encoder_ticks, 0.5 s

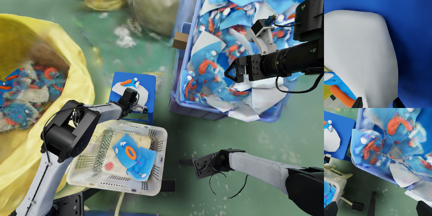R joints -12 77 97 -83 -6 -11, 277 -373 885, 46 1 -89, 1 -100 0, 95. L joints -41 154 94 6 -13 90, 454 -9 438, 57 -20 -80, -61 54 -57, 36. Camera 92 -23 1194, 34 -20 -92, -25 -96 12
1912,2921,3146,1105,1981,1921,95,1585,3803,3112,2112,1903,3074,36

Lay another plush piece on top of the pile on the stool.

1912,2921,3146,1105,1981,1921,95,1583,3794,3109,2113,1892,3069,37
